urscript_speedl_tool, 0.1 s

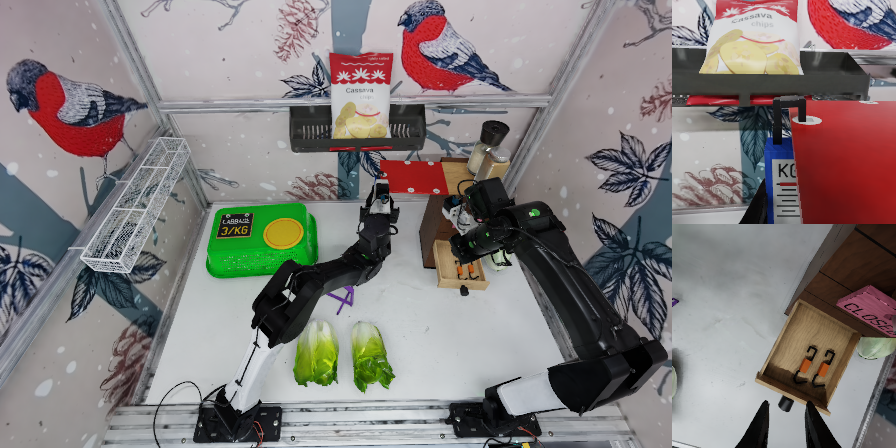R 298 617 451, -4 90 43, 92 -14 37, 26. L 113 597 643, 6 -19 98, 100 -1 -6, 26. Camera 884, -1 75 66, 100 1 0

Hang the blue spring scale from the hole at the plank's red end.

speedl(in_tool([0.000, 0.000, 0.000, 0.00, 0.00, 0.00]), a=5) # right
rq_move(182) # right
speedl(in_tool([0.007, -0.001, 0.002, 0.02, 0.00, -0.02]), a=5) # left
rq_move(255) # left
